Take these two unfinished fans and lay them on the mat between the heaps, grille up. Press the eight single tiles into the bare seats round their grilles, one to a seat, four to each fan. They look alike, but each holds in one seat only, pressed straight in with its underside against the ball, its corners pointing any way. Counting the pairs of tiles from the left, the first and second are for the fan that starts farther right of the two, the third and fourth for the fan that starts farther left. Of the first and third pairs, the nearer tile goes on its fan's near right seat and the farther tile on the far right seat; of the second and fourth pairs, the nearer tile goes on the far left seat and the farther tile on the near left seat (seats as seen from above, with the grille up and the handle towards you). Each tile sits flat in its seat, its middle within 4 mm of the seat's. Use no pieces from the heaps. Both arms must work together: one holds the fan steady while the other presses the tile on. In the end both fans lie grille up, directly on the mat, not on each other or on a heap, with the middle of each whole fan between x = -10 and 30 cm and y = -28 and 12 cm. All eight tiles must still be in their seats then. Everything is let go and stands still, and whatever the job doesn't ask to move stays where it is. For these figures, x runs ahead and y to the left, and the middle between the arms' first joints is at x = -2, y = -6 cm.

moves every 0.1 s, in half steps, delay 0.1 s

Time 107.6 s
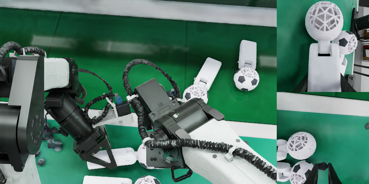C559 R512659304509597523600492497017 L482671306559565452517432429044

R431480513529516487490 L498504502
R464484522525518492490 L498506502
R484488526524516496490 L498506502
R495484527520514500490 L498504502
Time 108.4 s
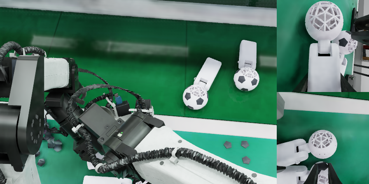C559 R503660304516594530599486492017 L482671306559565452517432429044

R500482516512504499490 L498504502
R497482514510504499490 L498506502
R495484511508502501490 L498506504
R495486507 L498504504
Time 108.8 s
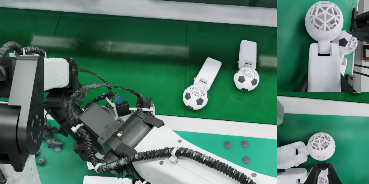C559 R503659306517593534598486489017 L482671306559565452517432429044

R498494502 L498504504
R498496500 L498504504
R498496500 L498506502
L498504504
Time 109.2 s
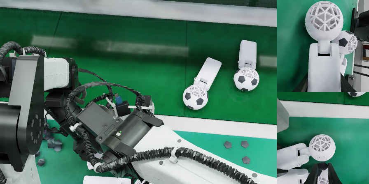C559 R503658306517592535598486489017 L482671306559565452517432429044

L498506504
L498504504
L498504504
R502504500 L498504504
R502508504 L498506504
R503512506502500500490 L498504504
R505518508 L498504504
R507522507 L498504504
R511524505 L498504504
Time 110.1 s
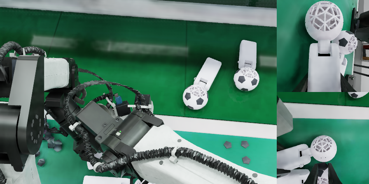C559 R502658307515592536599488489017 L482671306559565452517432429044

R514528501495500494490 L498506504
R518528498495500492490 L498504504
R518528498493500491490 L498504504
R518528496493500491490 L498504504
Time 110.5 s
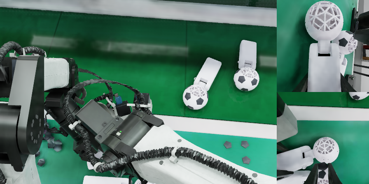C559 R501658308514592537599489488017 L482671306559565452517432429044

R518528496493500491490 L498504504
R518526496495500492490 L498504504
R518524496495500492490 L498504504
R516522496495500492490 L498504504
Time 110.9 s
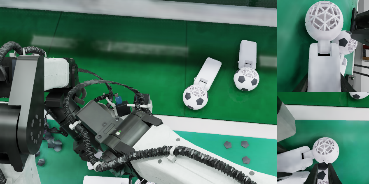C559 R502660308516592536598487488017 L482671306559565452517432429044

R510514497495498494490 L498504504
R506506499 L498504504
L498504504
L498504504
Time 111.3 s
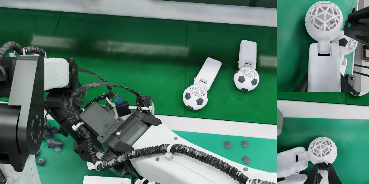C559 R504662308518592534598485489017 L482671306559565452517432429044

L498504504
L498504504
R500502502500502500490 L498504504
R500504504 L498504504
R501510506500504500490 L498504504
R503516508498504498490 L498504504
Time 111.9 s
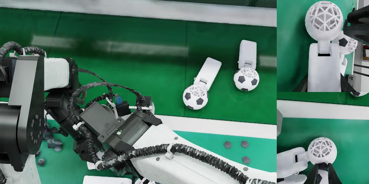C559 R504662308518592535598485489017 L482671306559565452517432429044

R503516506 L498504504
R502512502 L498504504
R500506500 L498504504
R500504498 L498504504
